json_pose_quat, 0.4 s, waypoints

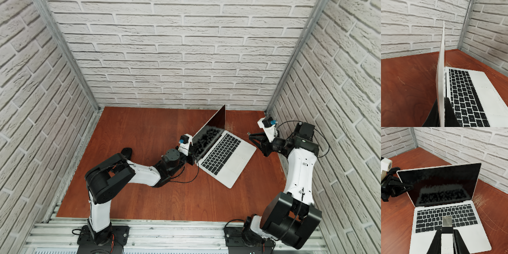R 328 -319 266, 64 64 -43, 70 -71 -1, 13. L 365 -78 142, 77 -62 -12, -60 -78 17, 5. Camera -122 -45 882, 63 -1 -78, 1 -100 2
{"right": {"position": [0.328, -0.319, 0.266], "rotation": [0.208, -0.783, -0.320, -0.491], "gripper": 0.013}, "left": {"position": [0.365, -0.078, 0.142], "rotation": [0.275, 0.724, -0.185, 0.605], "gripper": 0.005}}

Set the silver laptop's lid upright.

{"right": {"position": [0.327, -0.318, 0.266], "rotation": [0.208, -0.786, -0.315, -0.489], "gripper": 0.006}, "left": {"position": [0.379, -0.035, 0.159], "rotation": [0.356, 0.666, -0.298, 0.584], "gripper": 0.000}}
